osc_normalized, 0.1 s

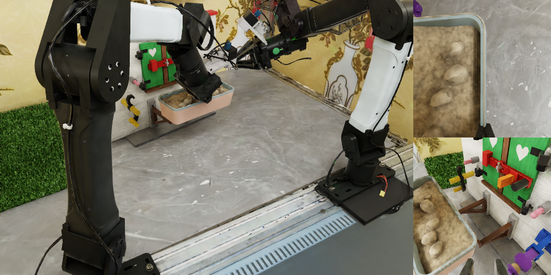R 369 -180 209, 38 86 -34, 91 -41 0, 19. L 285 -49 168, 26 -45 -85, -96 -20 -18, 2. Camera -355 291 545, 73 -39 -56, -47 -88 0

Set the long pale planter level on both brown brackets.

[0.000, 0.000, 0.000, 0.000, 0.000, 0.000, 0.59, 0.011, 0.004, 0.000, 0.000, 0.000, 0.000, 1.00]
